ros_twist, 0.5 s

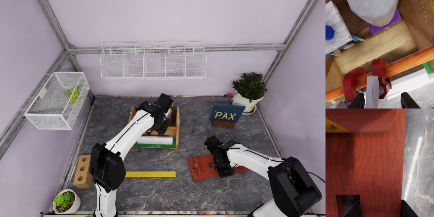R 235 -231 16, 4 -25 -97, -99 -16 0, 45. L 402 94 159, 33 -3 -94, -47 -87 -14, 43. Camera -60 60 872, 64 1 -77, 0 -100 -2

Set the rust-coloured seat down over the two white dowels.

right_twist: {linear: {x: 0.007, y: 0.034, z: 0.109}, angular: {x: 0.26, y: -0.36, z: 0.17}}
right_gripper: {position: 0.030}
left_twist: {linear: {x: -0.054, y: -0.028, z: 0.097}, angular: {x: -0.52, y: 0.16, z: 0.16}}
left_gripper: {position: 0.056}
